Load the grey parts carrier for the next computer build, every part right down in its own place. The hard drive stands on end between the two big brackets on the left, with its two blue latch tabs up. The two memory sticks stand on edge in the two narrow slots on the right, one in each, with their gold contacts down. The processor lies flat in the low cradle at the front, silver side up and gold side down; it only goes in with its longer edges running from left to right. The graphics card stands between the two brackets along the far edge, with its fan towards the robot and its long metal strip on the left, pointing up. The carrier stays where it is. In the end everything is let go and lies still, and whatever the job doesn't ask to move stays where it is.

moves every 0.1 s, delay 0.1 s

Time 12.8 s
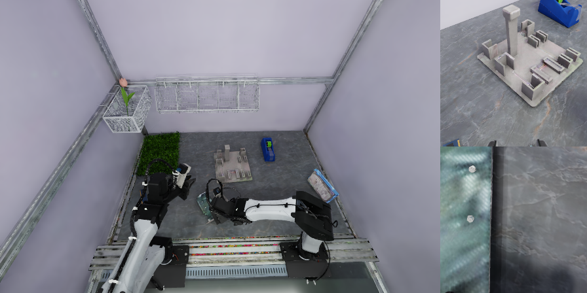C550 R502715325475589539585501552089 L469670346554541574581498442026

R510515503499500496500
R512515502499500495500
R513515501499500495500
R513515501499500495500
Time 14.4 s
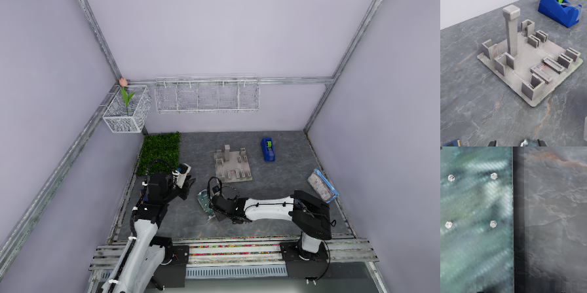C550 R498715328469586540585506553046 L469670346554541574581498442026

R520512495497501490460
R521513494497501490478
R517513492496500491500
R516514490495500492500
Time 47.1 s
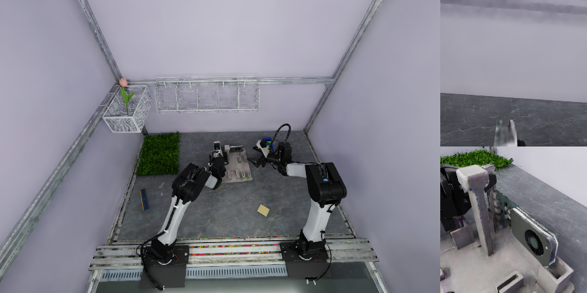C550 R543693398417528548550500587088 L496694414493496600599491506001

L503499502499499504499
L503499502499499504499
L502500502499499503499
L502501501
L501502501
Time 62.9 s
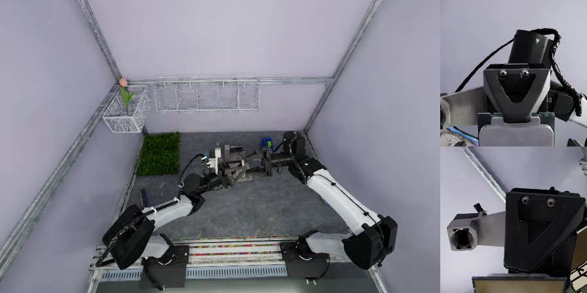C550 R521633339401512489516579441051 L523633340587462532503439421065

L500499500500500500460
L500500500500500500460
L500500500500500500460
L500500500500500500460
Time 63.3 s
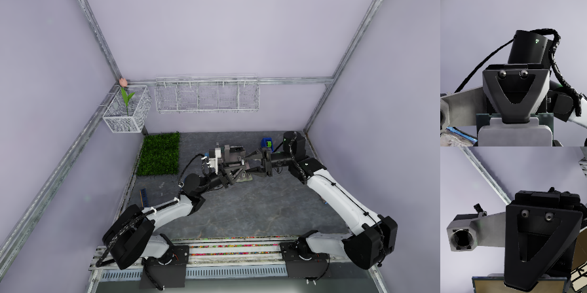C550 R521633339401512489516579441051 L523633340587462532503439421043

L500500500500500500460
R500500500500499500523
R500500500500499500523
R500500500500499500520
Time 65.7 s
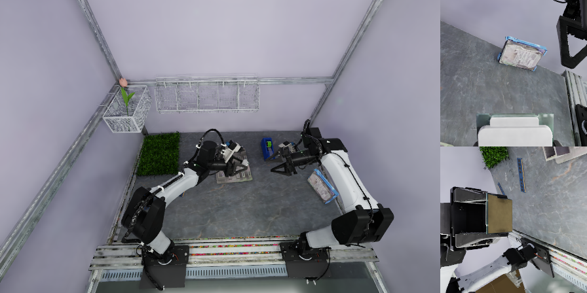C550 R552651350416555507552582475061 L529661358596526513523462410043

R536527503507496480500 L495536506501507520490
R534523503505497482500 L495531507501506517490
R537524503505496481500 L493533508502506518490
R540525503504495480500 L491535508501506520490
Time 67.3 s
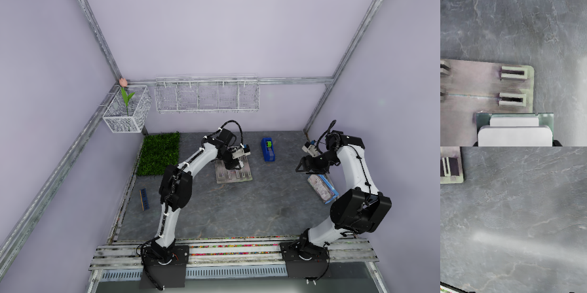C550 R599674356466593511594533509061 L525691377558581507520494402043

R552519499498489482500 L486533501499505519490
R538514499498492487500 L488525497497504515490
R538513499497491487500 L489526497497503513490
R540514498497491487500 L490527497497503511490
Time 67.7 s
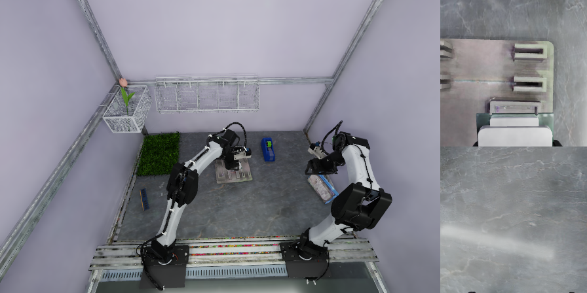C550 R610678357477597510596521517061 L523698379547588507517499401043

R546515497497490486500 L491530497497503511490
R538514496496492489500 L493527496497502509490
R534511497496493490500 L494525495496501507490
R530510497496493491500 L495521494496501505490
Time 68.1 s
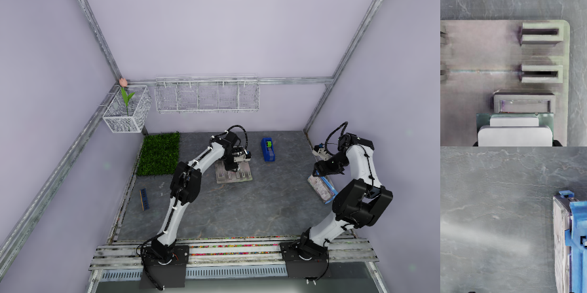C550 R621682357487599508596511526061 L521704380539592507514501401043

R528509497496494492500 L496521494496500503490
R525509496496495493500 L497522493496500503490
R521508496496496494500 L497522493496500502490
R518507496497497495500 L497522492496500502490
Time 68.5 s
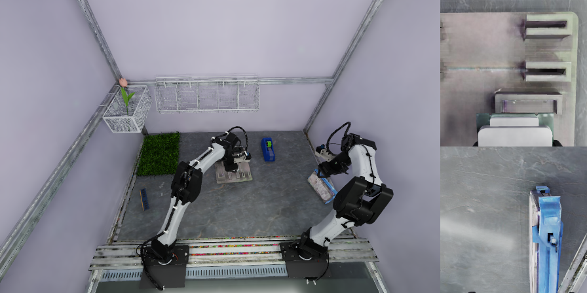C550 R628684357493600506595504532061 L521707381537593507514502401043

R517506496497498496500 L497521492495500502490
R516506496496499497500 L497520492495500502490
R515507495496499497500 L498520492496501502490
R515507495496499497500 L497520492496501502490
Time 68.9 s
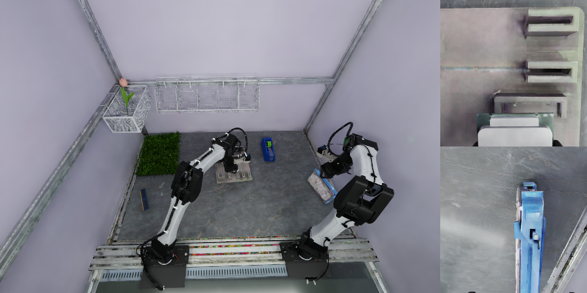C550 R632685358497600506593501536061 L521709381537593508514503401043

R512506495496500498500 L497519491495500503490
R509505495496501499500 L497517491495500502490
R506505495496501499500 L497515491495500502490
R505504495497502499500 L497514491495500502490
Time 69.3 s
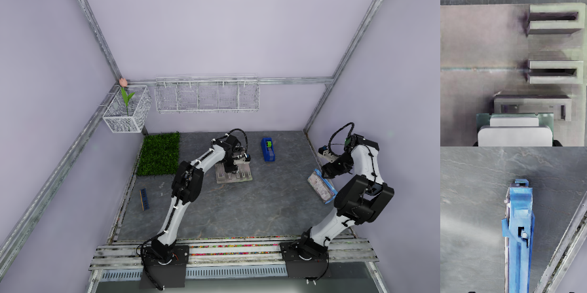C550 R633685358498600506593500537061 L521710381536593508513503401043

R505504495497502499500 L497514491495500502490
R504504495497502500500 L497514490495500502490
R503504495497502500500 L497513490495500502490
R502503496497502500500 L498509492496500501490
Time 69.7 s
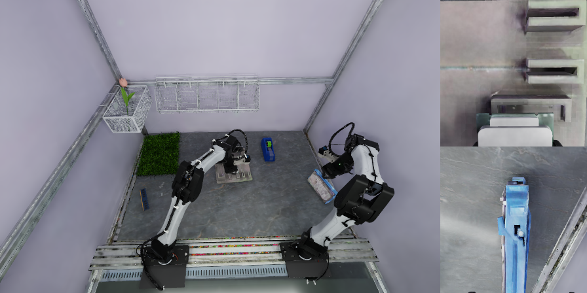C550 R634685357499600505593499537061 L521712380535593506513502401043

R500502497 L500504496
L500500497
L500499498
L500499498
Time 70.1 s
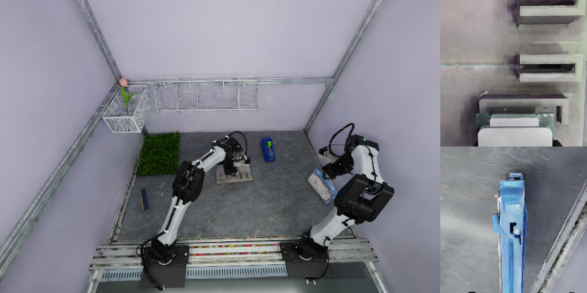C550 R635686357500600504593499536061 L520714379534594505513500401043

L500499498
L500498498
L500499499
hold
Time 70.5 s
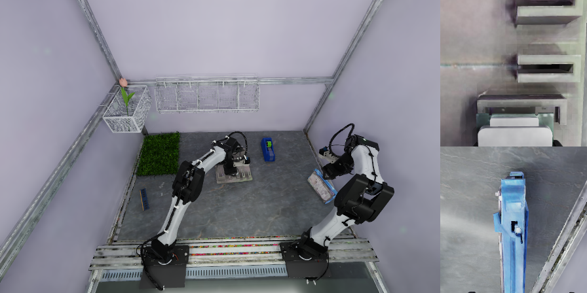C550 R635686357499600503593499535061 L520714379535594504513499401043

hold
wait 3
R500513498497500499500 L500499499
R500525495495501499500 L500500497
R500526494495502499500 L500500497
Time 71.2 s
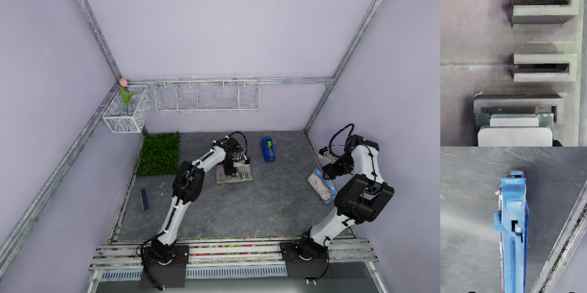C550 R635687356500600502594500535061 L520714378535594503513498401043

R501528496496502499500 L501498499
R502525500498501498500 L503494502503500498490
R502525501 L502495502503500498490
R501520501499500498500 L503494502503500498490
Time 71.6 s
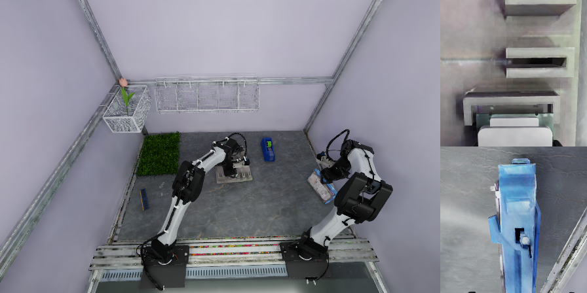C550 R635694354500600497594501533061 L520716377534594502513497401043

R501517503 L502494502503500498490
R501515503 L502494502
R500516502 L502495502
R499516501 L502495502
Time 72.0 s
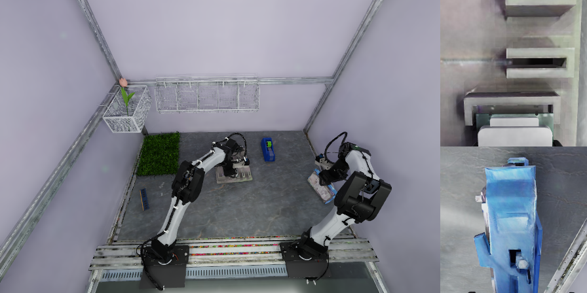C550 R635698354501600497595500533061 L520716377535594503513498401043

R499516502 L502495501
R499515502 L501495501
R499514502 L501495500
R499511501 L501494501
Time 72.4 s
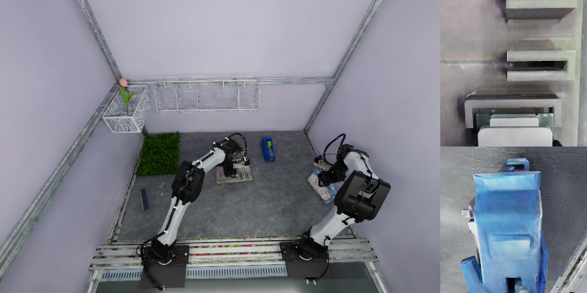C550 R636701354501600497595500533061 L520716378535594503513499401043

R499508501 L500495501
R499506500 L500497501
R498506500
R498506499
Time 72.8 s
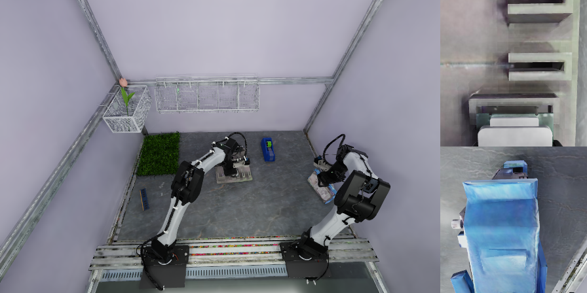C550 R636702354501600498595499533061 L520714378536593504513500401043

R498506499
R498505499
R499503500
hold
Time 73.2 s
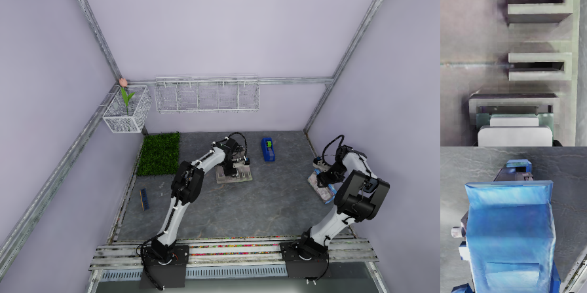C550 R635703354501600497594500533061 L520714378536593504513500401043

hold
hold
hold
R500500500499500500460 L500502500
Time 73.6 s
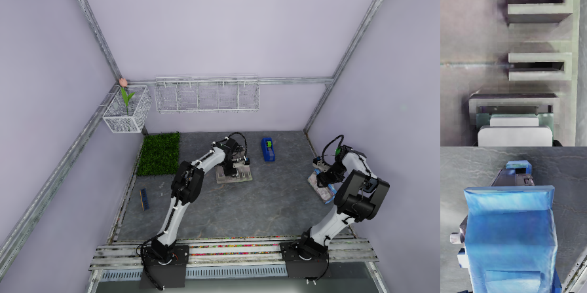C550 R635704354502600497594499533061 L520714378536593504513500401043

R500500500500500500460 L500504500
R500500500500500500460 L500506500
R501499500500500500477 L500508500
R501499501500501500477 L500510500
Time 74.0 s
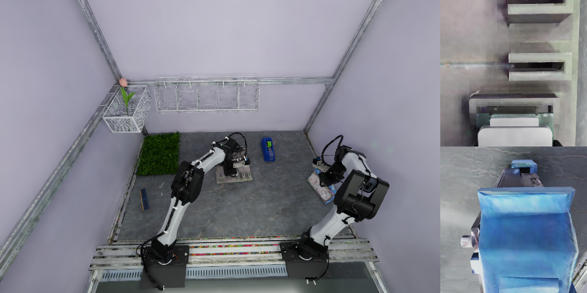C550 R635704354501600496594500533024 L520714378536593505513500401043

R501499501500501500477 L500512500
L499512499
L499511499
L499511499
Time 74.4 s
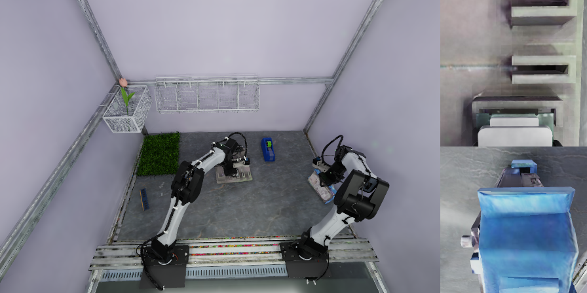C550 R635704354501600496594500533024 L520715378536593505513501401043

L499511498
L499511498
L498511498
L499509498
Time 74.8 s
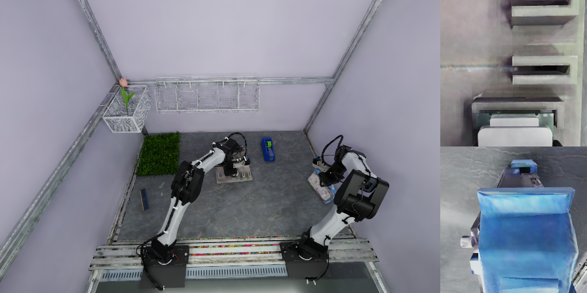C550 R635704354501600496594500533024 L520715378536593505513501401043

L499507499
L499506499
L499506499
L499506499
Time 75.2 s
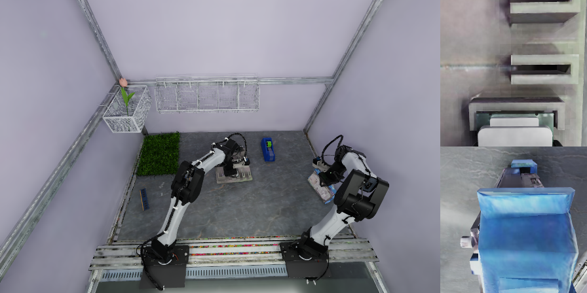C550 R635704354501600496595500533024 L520716378536593505513501401043

L499505499
L499505500
L499504499
L500503500
